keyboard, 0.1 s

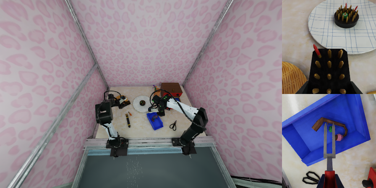R 175 745 360, -2 100 0, 7 0 100, 12. L -186 803 527, 71 58 40, 48 3 -88, 48. Camera 887, 0 77 64, 100 1 0

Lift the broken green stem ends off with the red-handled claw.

R> x12 L> a11 f2 w7 q2 x12
